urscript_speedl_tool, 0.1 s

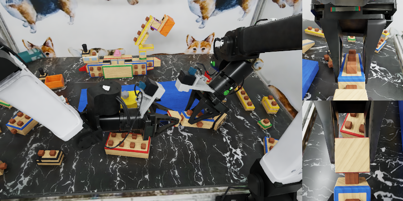R 110 394 373, -64 71 -27, -24 15 96, 32. L 58 385 362, 97 15 21, 23 -13 -96, 31. Camera 505, 0 67 74, 100 0 0

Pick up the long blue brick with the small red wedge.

speedl(in_tool([0.000, 0.000, 0.000, 0.00, 0.00, 0.00]), a=5) # right
rq_move(255) # right
speedl(in_tool([0.000, 0.000, 0.000, 0.00, 0.00, 0.00]), a=5) # left
rq_move(255) # left
